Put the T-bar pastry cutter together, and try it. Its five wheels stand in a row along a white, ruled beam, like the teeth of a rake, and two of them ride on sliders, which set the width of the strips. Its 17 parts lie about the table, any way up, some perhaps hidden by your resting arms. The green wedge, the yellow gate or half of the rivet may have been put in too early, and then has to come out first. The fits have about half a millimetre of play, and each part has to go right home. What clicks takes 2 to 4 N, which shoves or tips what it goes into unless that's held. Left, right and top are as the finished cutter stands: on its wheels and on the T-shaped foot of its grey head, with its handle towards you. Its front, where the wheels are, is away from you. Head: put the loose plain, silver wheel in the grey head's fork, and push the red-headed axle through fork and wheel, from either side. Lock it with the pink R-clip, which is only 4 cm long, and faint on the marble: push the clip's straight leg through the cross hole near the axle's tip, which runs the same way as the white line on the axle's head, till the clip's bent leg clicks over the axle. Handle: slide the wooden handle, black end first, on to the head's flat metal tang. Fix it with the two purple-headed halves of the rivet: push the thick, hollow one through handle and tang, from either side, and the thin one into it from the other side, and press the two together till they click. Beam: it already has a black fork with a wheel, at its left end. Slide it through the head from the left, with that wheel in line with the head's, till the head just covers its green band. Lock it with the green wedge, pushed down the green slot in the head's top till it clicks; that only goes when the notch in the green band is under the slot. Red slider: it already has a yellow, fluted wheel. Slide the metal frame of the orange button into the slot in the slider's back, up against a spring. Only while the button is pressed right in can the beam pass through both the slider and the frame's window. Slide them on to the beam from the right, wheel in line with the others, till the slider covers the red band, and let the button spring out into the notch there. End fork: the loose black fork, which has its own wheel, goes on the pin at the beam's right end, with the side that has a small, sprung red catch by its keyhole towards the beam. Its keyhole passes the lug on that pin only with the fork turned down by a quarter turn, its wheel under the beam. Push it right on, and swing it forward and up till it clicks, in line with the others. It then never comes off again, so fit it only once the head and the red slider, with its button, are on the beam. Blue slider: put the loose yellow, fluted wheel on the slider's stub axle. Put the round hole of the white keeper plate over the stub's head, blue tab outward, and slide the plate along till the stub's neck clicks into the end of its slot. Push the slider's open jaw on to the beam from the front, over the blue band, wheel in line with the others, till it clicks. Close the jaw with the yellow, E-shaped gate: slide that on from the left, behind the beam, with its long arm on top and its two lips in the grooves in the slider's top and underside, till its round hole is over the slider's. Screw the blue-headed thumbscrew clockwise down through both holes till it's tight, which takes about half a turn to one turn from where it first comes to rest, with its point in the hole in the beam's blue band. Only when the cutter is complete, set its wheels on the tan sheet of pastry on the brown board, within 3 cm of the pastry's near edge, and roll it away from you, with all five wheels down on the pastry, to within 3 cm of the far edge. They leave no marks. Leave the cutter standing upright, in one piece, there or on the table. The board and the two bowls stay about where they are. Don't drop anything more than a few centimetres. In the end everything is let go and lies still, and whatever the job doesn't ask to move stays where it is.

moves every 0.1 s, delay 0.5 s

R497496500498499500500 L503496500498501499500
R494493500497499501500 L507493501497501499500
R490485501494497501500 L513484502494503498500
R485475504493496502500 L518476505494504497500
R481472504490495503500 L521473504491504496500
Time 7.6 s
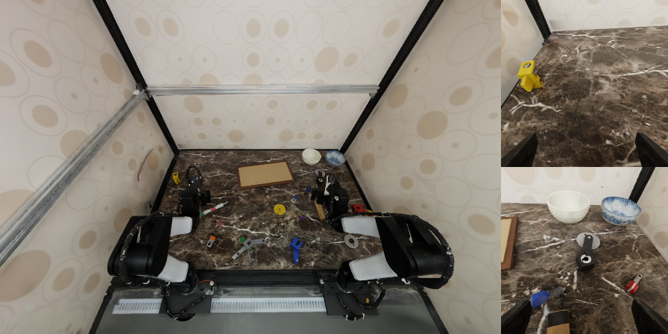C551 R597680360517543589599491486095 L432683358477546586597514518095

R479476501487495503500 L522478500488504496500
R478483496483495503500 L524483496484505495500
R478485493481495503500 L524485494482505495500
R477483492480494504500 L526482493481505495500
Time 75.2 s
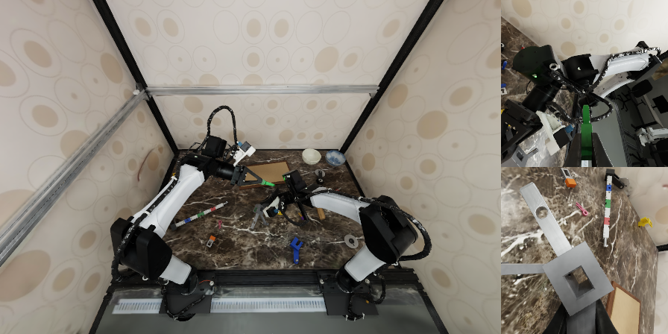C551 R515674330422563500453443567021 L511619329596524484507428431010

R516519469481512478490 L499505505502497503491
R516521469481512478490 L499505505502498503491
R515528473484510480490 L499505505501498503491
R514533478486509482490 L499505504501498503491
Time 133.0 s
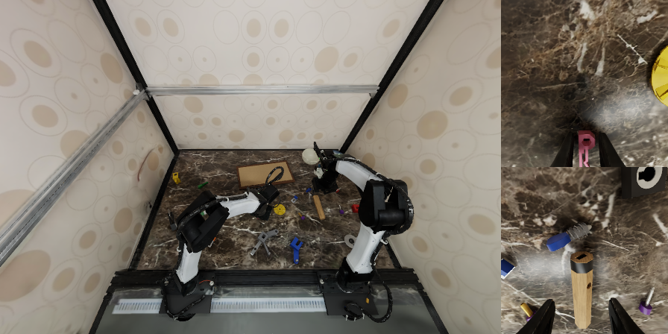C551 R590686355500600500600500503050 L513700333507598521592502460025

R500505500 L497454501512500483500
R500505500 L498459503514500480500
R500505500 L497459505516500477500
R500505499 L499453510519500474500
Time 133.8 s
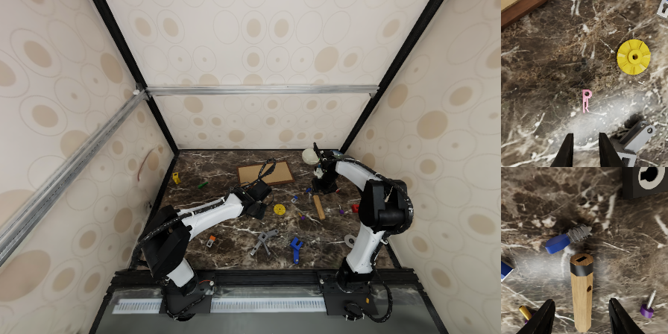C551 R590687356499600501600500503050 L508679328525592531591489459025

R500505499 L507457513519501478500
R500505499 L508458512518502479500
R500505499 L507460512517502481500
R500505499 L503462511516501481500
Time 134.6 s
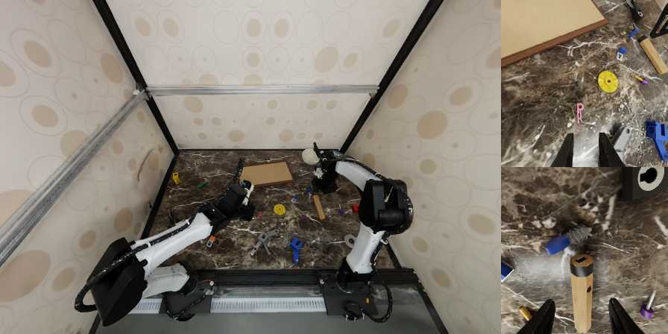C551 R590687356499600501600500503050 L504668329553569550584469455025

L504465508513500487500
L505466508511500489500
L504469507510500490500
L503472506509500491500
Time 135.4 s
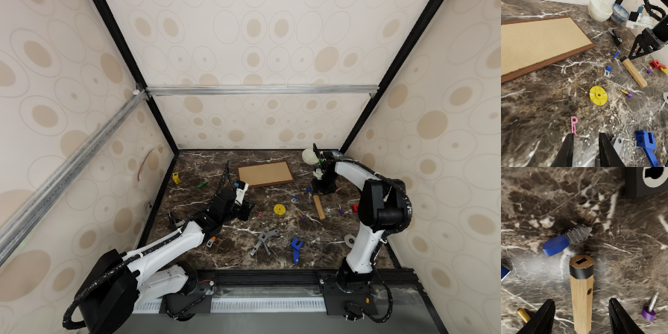C551 R590688355500600500600500503050 L503664331562555556578462451025

L502473505508499492500
L502473506508499493500
L502473506508499493500
L502473506508499492500
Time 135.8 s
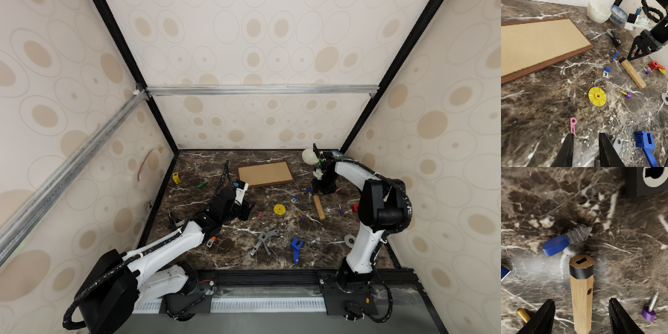C551 R590688355500600500600500503050 L503664331562554556578461451025

L502473506508499492500
L502473506508499492500
L500500500500500500500
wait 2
L500497500
L501494501
L501494501
L501494501
L501494501
L501494501
L501494501
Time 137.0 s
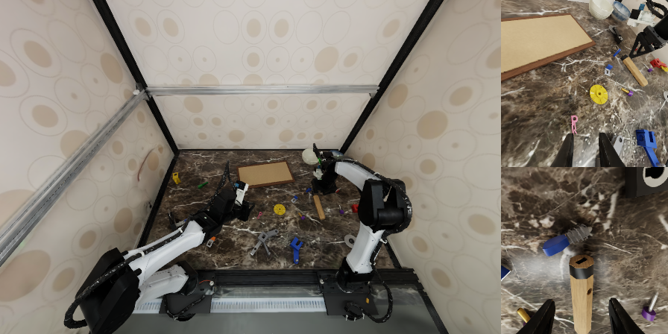C551 R590688355500600500600500503050 L503665330562556555578462451025

L501494501
L501494501
L501495501
L501496501
L500497501
L500498501
L500498501
L501498501
L501498501
hold
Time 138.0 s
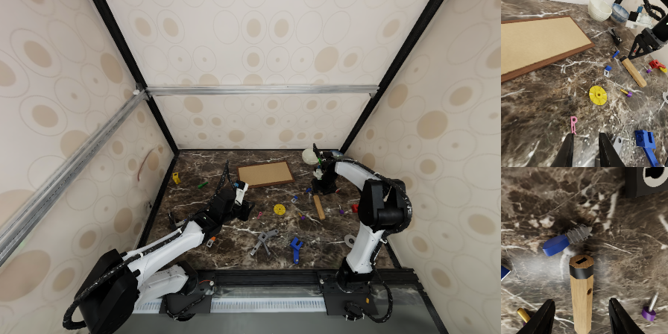C551 R590688355500600500600500503050 L503664331562555556578461451025

L500498501
L500499501
L501499501
hold
hold
hold
L500500500
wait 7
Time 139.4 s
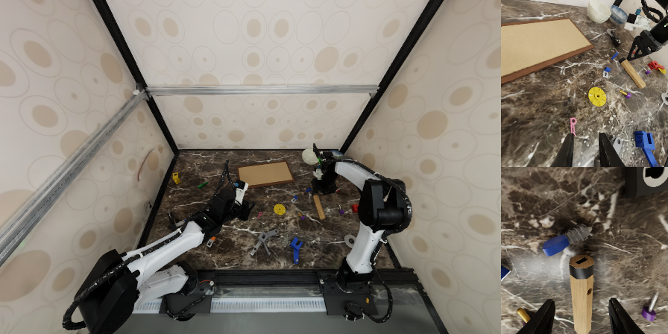C551 R590688355500600500600500503050 L503664331562554556578461451025

L500495501501500499500
L500491502502500498500
L501488503504500497500
R500500501 L501487504504500496500
L501488504504500496500
L501489503503500497500
R499500501 L501490503503500497500
L501489504503499497500
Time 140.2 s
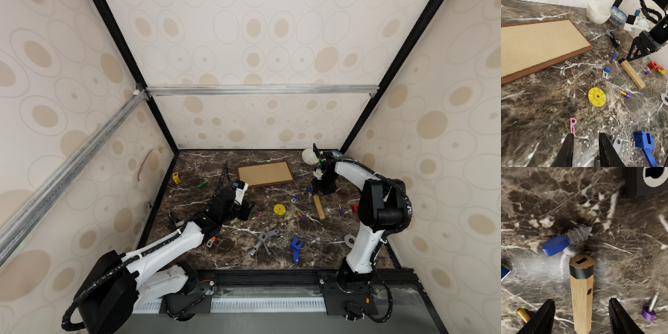C551 R590688355500600500600500503050 L503662331563553557578461450025

L500491503502500497500
L500494503
L500496502
L500497502
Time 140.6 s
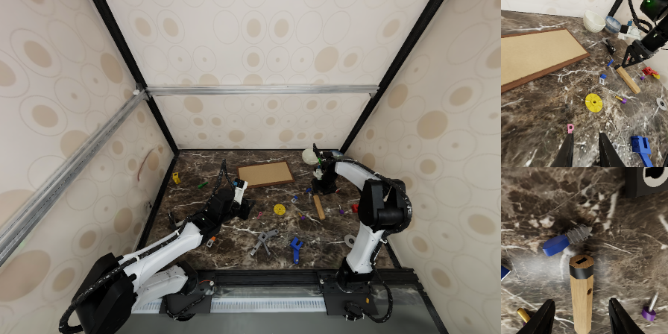C551 R590688355500600500600500503050 L504659331564549559576461449025

L500498502
L500498502
L500498502
L499498502
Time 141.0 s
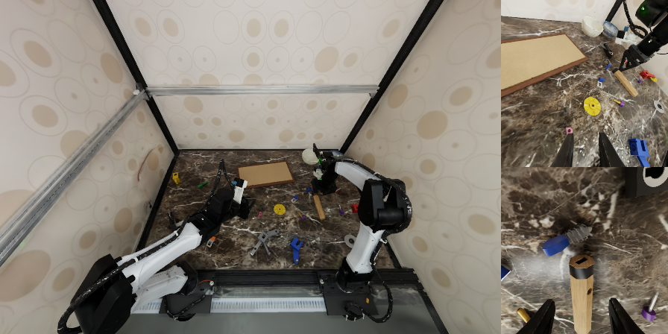C551 R590688355500600500600500503050 L504658332565546560576460448025

L499498502
L500498501
hold
L501498501
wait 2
R500509499
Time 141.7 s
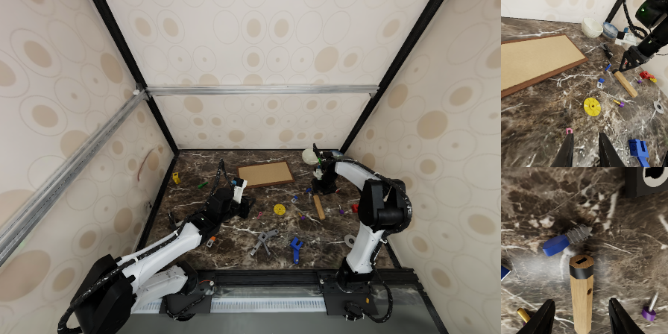C551 R590688355500600500600500503050 L504658332565546560576460448025

R500515499 L500498501
R499518499
R499520498
R500518499
R499516500
R499514499501499499500
R499514499
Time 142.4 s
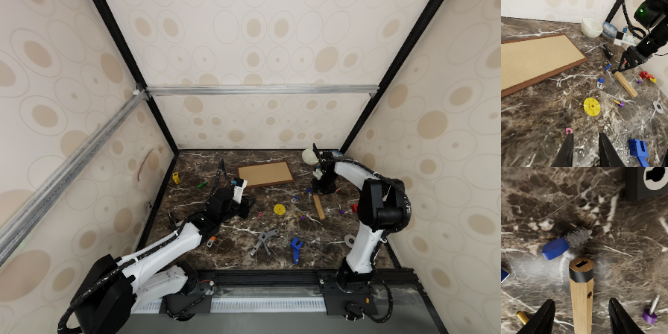C551 R590690356500600500600500503050 L504657332566546560576460448025

R499511498
R499512499
R499512498
R499511498
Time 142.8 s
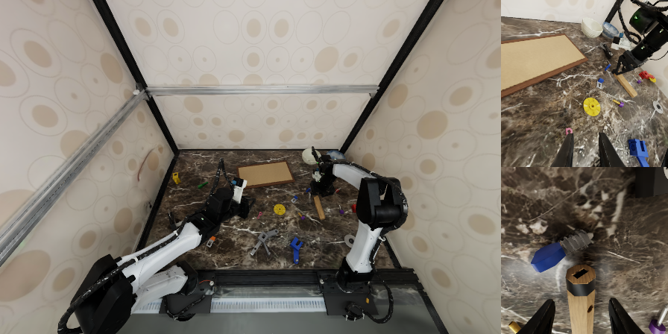C551 R590694356500600500600500502050 L504657332566546560575460448025

R499509497
R499506498
R499505497
R499505497
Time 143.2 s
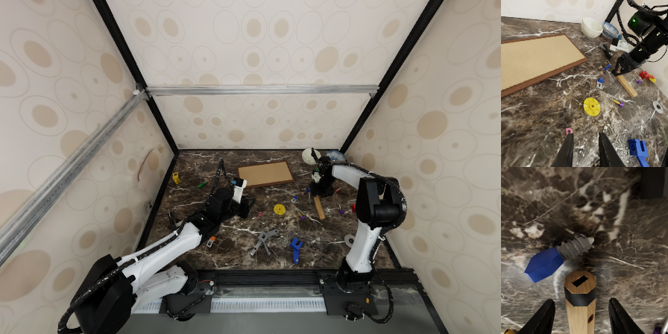C551 R590696356500600500600500502050 L504657332566546560575460448025

R499505497
R499505497
R499505497
R499505497
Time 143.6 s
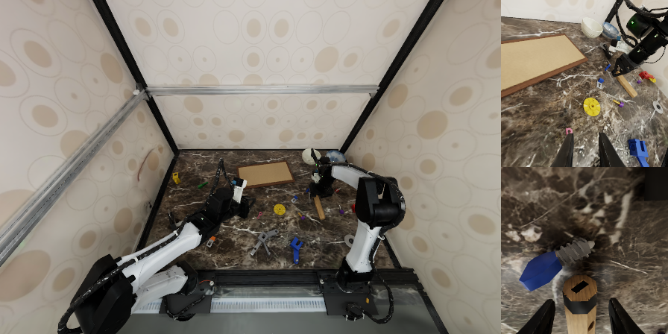C551 R590697356500600500600500502050 L504657332566546560575460448025

R499505497
R500503498
hold
hold
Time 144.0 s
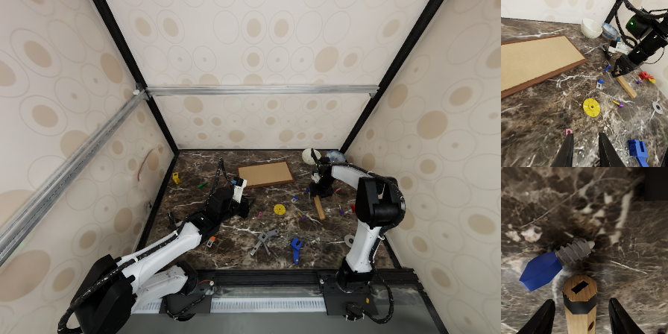C551 R590697356500600500600500502050 L504657332566546560575460448025

hold
R500500499500500500460
R500500499500500500460
R500500499500500500470
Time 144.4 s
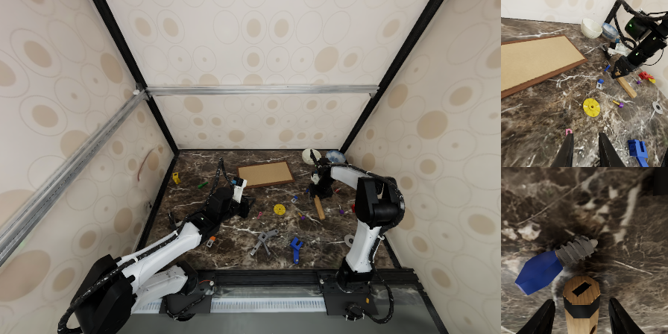C551 R590698355500600500600500503050 L504657332566546560575460448025

R500500499500500500473
R500500500500500500473
R500500500500500500473
hold
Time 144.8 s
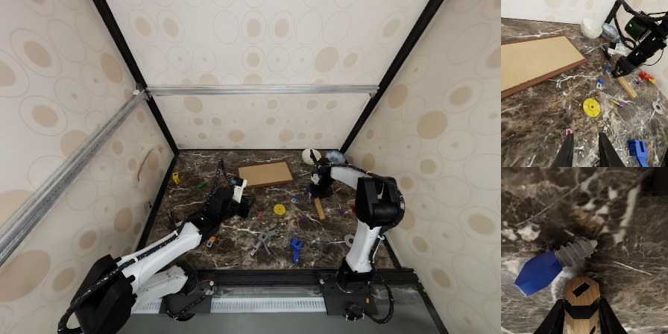C551 R590698355500600500600500503028 L504657332566546560575460448025

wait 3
R500493500
R500487500
R500480499
R500474500
R500469502
R500465502
R500469501
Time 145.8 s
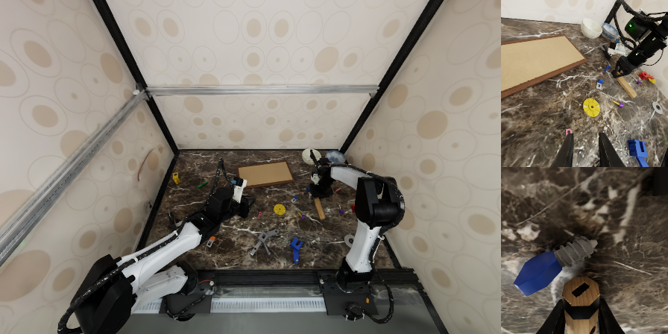C551 R590699355500600500600500503028 L504657332566546560575460448025

R500474500
R500479501
R500481502
R500483503503500500490
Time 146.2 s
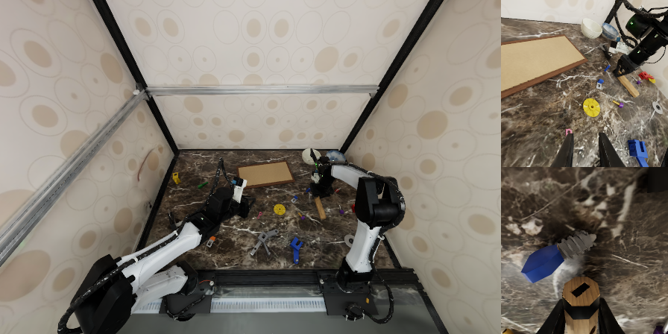C551 R590695355500600498600500503028 L504657332566546560575460448025

R500487503
R500488502
R500488503
R500488503503500500490
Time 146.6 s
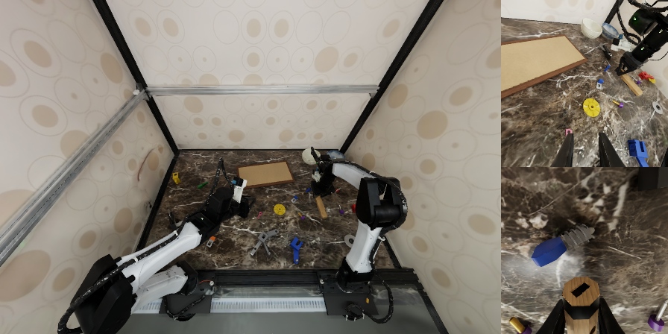C551 R590692355500600497600500503028 L504657332566546560575460448025

R500488504503500500490
R500488504503500500490
R500488504503500500490
R500489504503500500490
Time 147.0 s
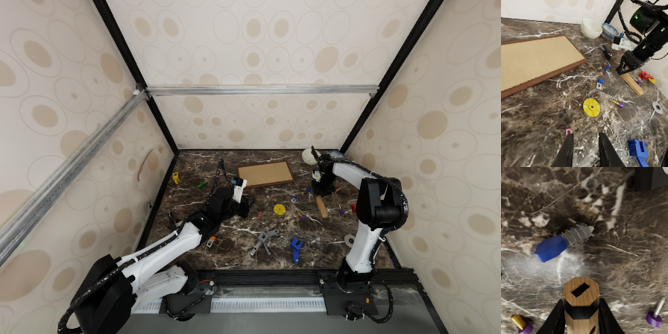C551 R590691354501600497600499503028 L504657332566546560575460448025

R499489503503500500490
R499490503503500500490
R499491503
R500492502
R500493502
R500493502
R500493502
R500493502
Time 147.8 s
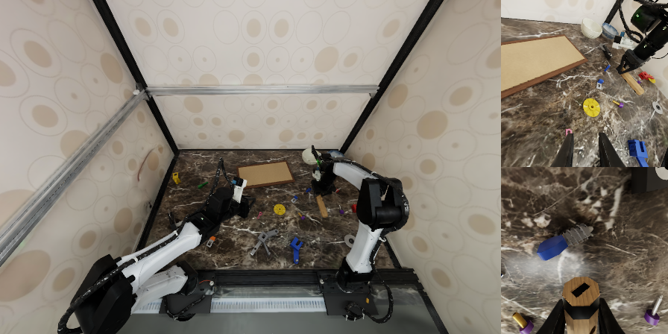C551 R590691355501600498600499503028 L504657332566546560575460448025

R500493502
R500493502
R500496502
R500498501
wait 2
R493490500500502502490
R486480500499504503490
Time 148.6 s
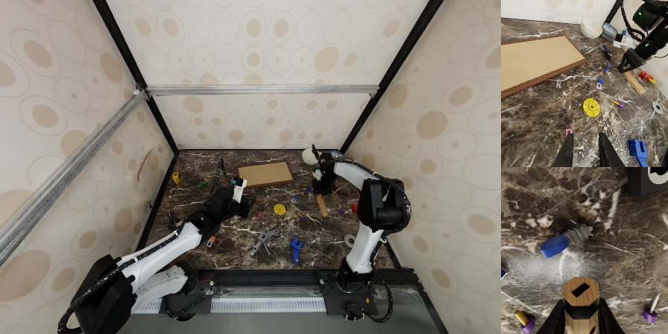C551 R590689355501600500600499503028 L504657332566546560575460448025

R475472500499507506490
R467469498498510508490
R463471494496512510490
R461475492494514511490
R459478491493515511490
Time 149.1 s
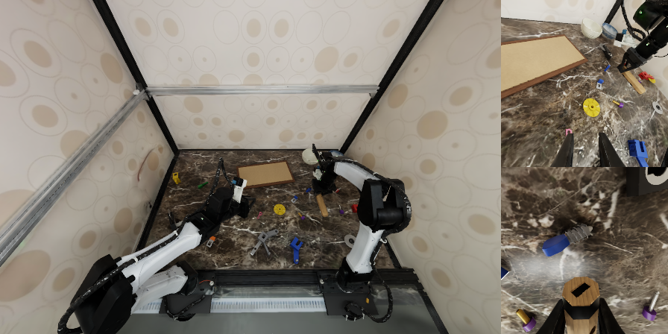C551 R589687356501600499600499502028 L504657332566546560575460448025

R458482491493515511490
R456486491492516512490
R455489492492516513490
R456492494491516512490
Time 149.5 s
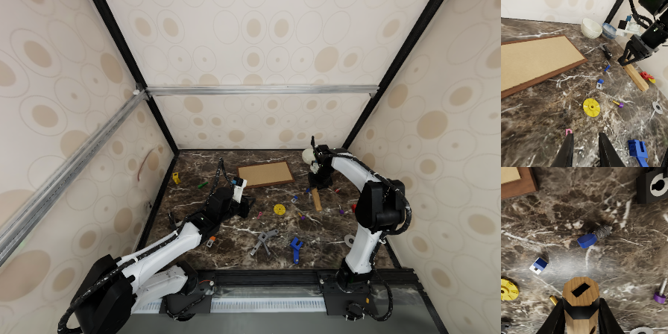C551 R579676357494600501600506494028 L504657332566546560575460448025

R454496496491517513490
R452500497491517513490
R454505497490516512490
R453509498491516512490 L507500499498498502526
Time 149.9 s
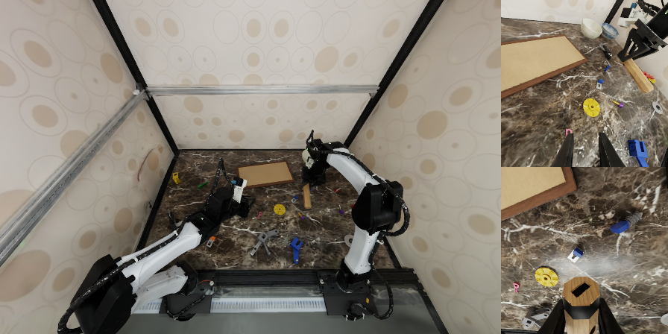C551 R566668356485599501597515481028 L504657332566546560575460448025

R451511501492517513490 L513499499496497503526
R454512503493516512490 L516499499495496504513
R459518504493514511490 L524503499492495507500
R467523505494512509490 L526509501490493509500
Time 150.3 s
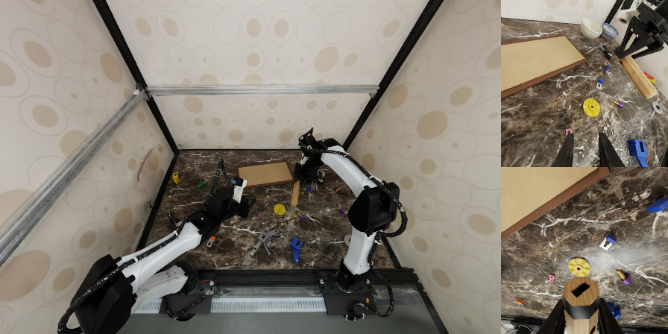C551 R553663354474597500591524468028 L504657332566546560575460448025

R474528505494510507490 L527511502489492510500
R481525505495507506490 L514512500491493508500
R487520506496504504490 L506515502494494506500
R491517505497502503490 L503517504496495505500
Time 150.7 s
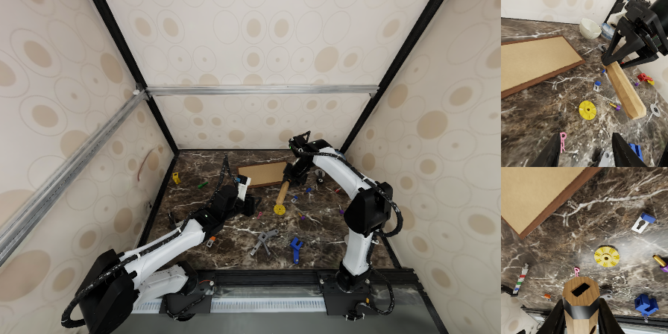C551 R540662353465594501583531455028 L510655333564549559577459450050

R493517504497501502490 L506517505497497505500
R493516503497500502490 L508514504498498504500
R493516501496500502490 L507512503498498503500
R493516501496500502490 L505511502499499503500
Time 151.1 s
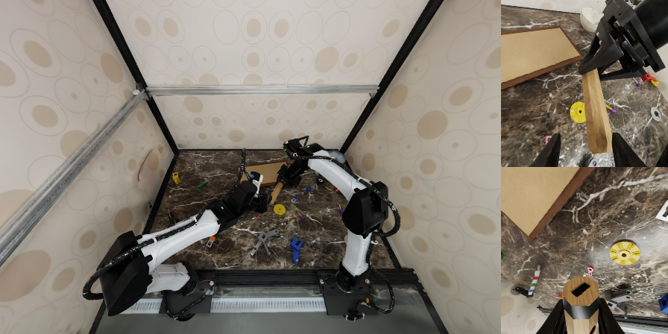C551 R535665353461592501578534447028 L518655334559557558581460457050

R493515500496500503490 L504512502499499503500
R493516500496500502490 L504511502
R494516500496499502490 L505509503
R494516500496499502490 L504507503
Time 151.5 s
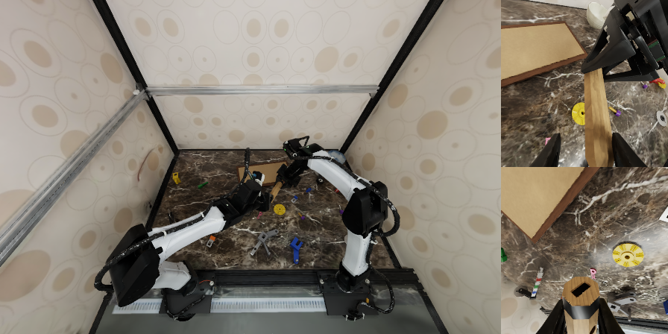C551 R535665354461592502577534447028 L520658337556559558583460460050

R495516499496499502490 L503504502
R495516499496499502490 L502502500
R495516499496499501490
R495515500496499501490
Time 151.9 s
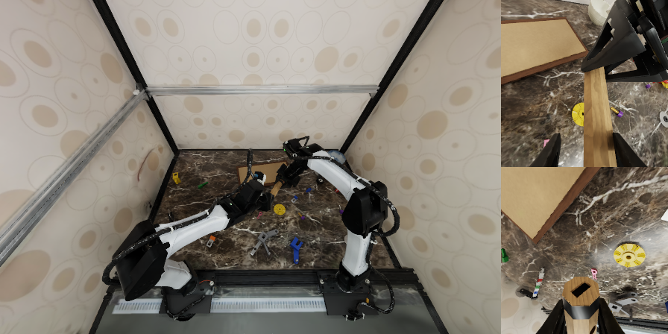C551 R534665354460592503577535446028 L522661338556561557583461461050

R495515500496499501490
R495515500496499501490
R495515500496499501490
R495515501496499502490
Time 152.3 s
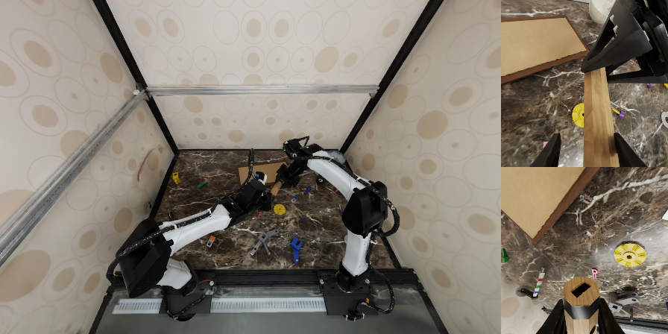C551 R534665354460592502577535446028 L522662338555561557583461461050

R496513500497499501490
R496510500
R497509500
R497509500
R497509500
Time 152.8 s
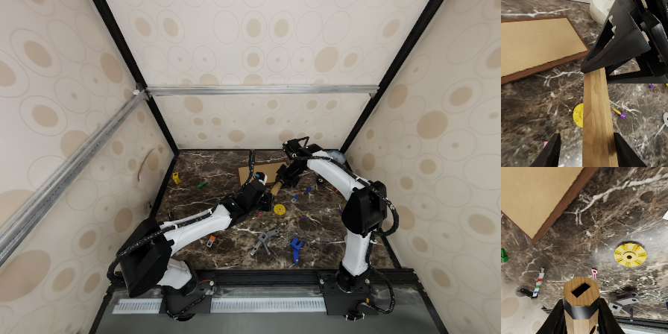C551 R534667354460592501577534446028 L522662338554561557584462461050

R497509500
R497509500
R498508500
R498505500
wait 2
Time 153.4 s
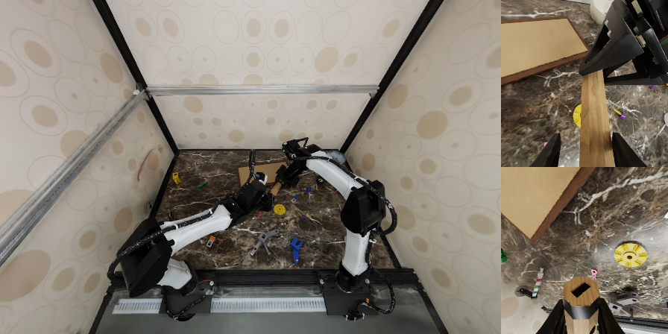C551 R534667354460592500577534445028 L522662338554561558584462461050

hold
hold
hold
L504502504500500499500
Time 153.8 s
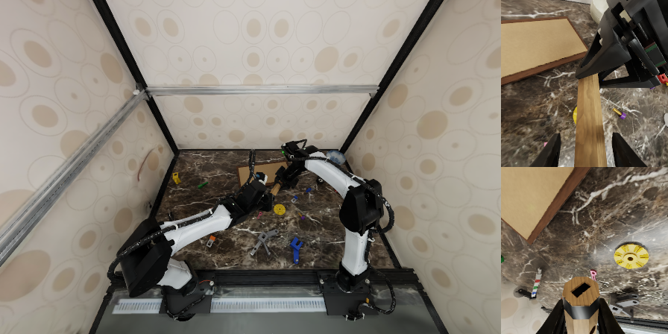C551 R533669354459591499577533445028 L522662338554561558584462461050

L508504508500499498500
L508504508
L507504507
L506503507
L507503507
L504502505
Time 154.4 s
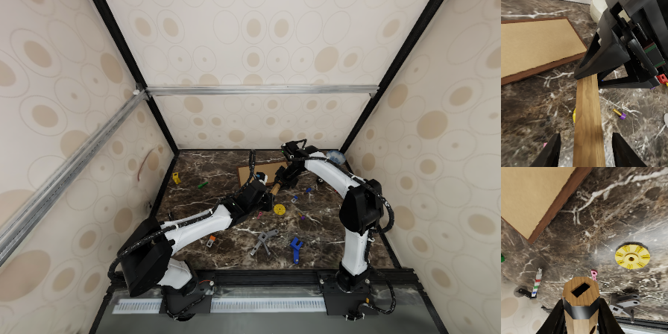C551 R533669354459591499577534445028 L523663339554561558584462461050

L503502505
L504502505
L505504507
L504505506
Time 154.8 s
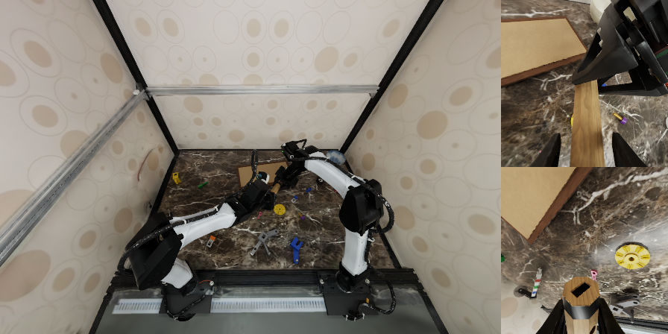C551 R533669354459591499577534446028 L525665341554561558584461462050

L502503504
L501500503
L500499502
L500499502
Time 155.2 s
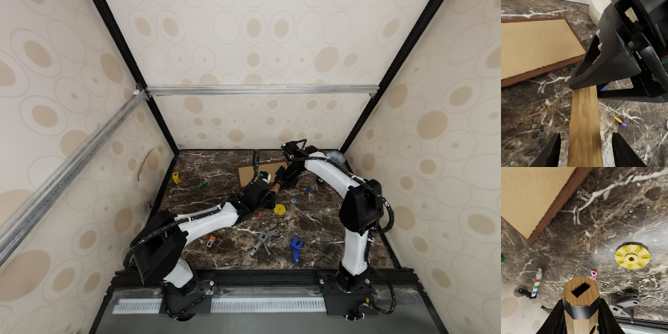C551 R533669354459591499577534446028 L527666342555560558584461462050

L499501502
L499501501
hold
L499501501
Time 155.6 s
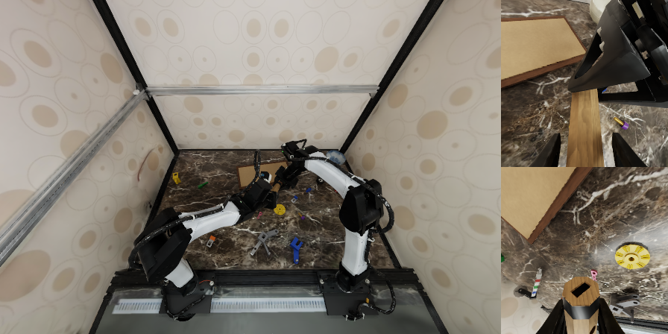C551 R533669354459591499577534446028 L528667343555560558584461462050

L499501501
L499501501
L499501501
L499501501
L499501501
L499501502
L499501501
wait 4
L500500500500501500460
L500500500500501500460
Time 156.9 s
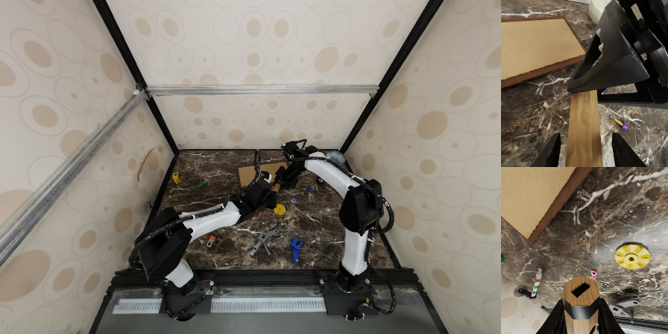C551 R533669354459591499577534446028 L528667343555560558584461462050

L500500500500501500470
L501499500500501499474
L501499500500501499474
L501499500500501499474
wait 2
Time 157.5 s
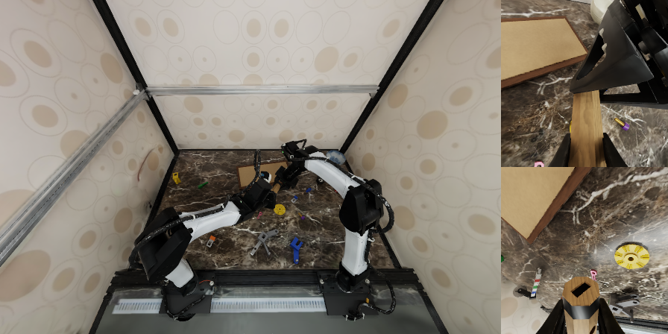C551 R533669354459591499577533446028 L527667343554561558584461462028

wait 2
R500500500500500500514
R500500500500500500512
R500500500500500500511
hold
L497501501
L497501501
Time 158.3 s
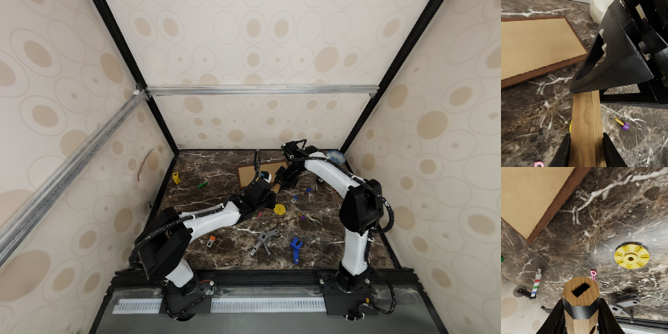C551 R533669354460591499577533445028 L527667343554561558584461462028

L497502501
L497502501
L497502501
L497502501
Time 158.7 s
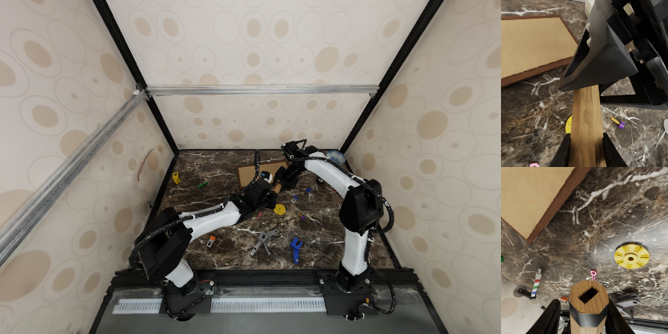C551 R533669354460591499577533445040 L529666343557560557582459460028

L497502501
L497502501
L497502501
L497502501
L498502500
L498502500
L499502499
L499502499
L499502499
L499502499
L499502499
